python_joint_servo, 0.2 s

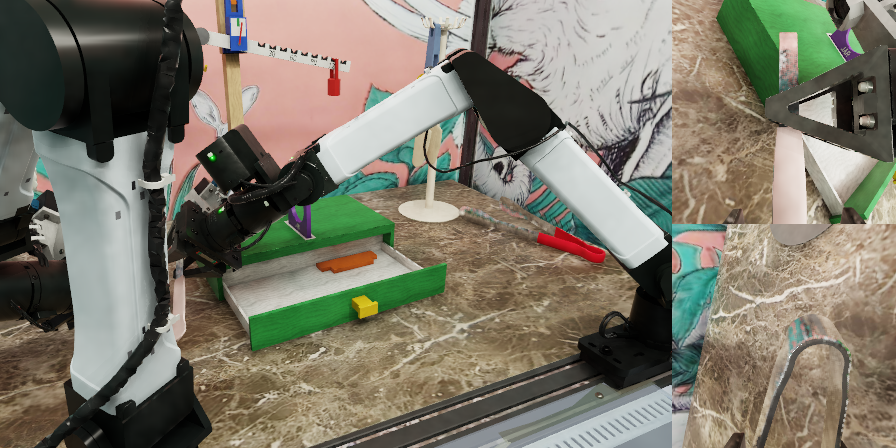R joints 59 138 105 -2 0 59, 337 256 92, 42 70 -57, 17 -68 -71, 36. L joints 37 82 36 -35 67 42, 269 310 112, 60 -70 -39, -42 -69 59, 48. Camera -320 291 410, 84 -37 -38, -40 -91 0
right.servo_j([1.028, 2.404, 1.838, -0.036, 0.004, 1.035])
right.gripper.move(0.036)
left.servo_j([0.646, 1.429, 0.623, -0.604, 1.168, 0.725])
left.gripper.move(0.048)

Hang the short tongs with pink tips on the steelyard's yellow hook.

right.servo_j([1.029, 2.404, 1.843, -0.051, 0.010, 1.037])
right.gripper.move(0.029)
left.servo_j([0.705, 1.466, 0.669, -0.780, 1.162, 0.918])
left.gripper.move(0.047)
